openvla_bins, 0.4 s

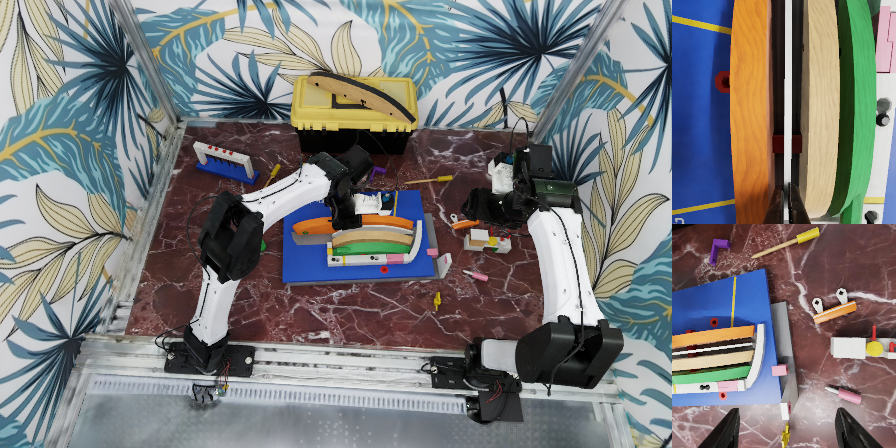R 311 -27 887, -19 6 98, 97 19 18, 60. L 45 2 1019, 28 46 84, 4 87 -50, 3. Camera 979, 1 -50 -87

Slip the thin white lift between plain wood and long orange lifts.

128 128 128 128 128 128 101 128 128 128 129 127 130 50
